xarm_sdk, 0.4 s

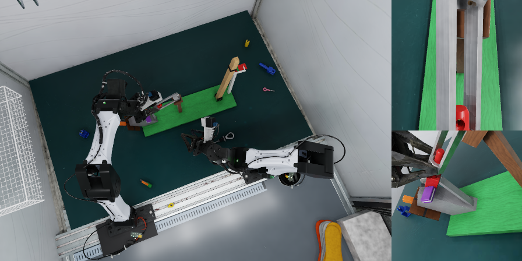R 231 -38 146, 82 49 -30, 19 -72 -67, 56. L 382 55 143, 1 -71 -71, -100 -2 0, 28. Camera 9 12 1093, 23 -8 -97, -34 -94 0
right.set_servo_cartesian([231.2, -38.1, 145.5, -114.1, -42.7, -42.0])
right.set_gripper_position(523)
left.set_servo_cartesian([381.7, 54.5, 143.3, -179.7, -44.9, -89.4])
left.set_gripper_position(257)

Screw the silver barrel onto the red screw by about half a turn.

right.set_servo_cartesian([231.2, -38.1, 145.3, -114.2, -42.7, -42.0])
right.set_gripper_position(525)
left.set_servo_cartesian([379.0, 55.4, 139.4, -202.5, -43.5, -81.7])
left.set_gripper_position(0)
